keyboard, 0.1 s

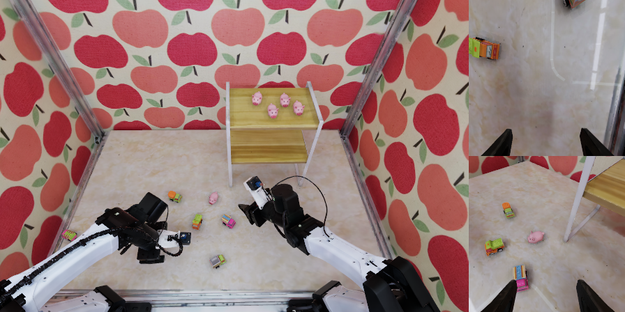R 46 744 414, -61 50 62, 71 0 70, 62. L -220 794 280, 19 97 12, 3 12 -99, 69. Camera 890, 0 78 63, 100 0 0

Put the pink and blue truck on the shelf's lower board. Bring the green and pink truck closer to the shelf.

R> a4 f13 s5 q2 L> a5 q2
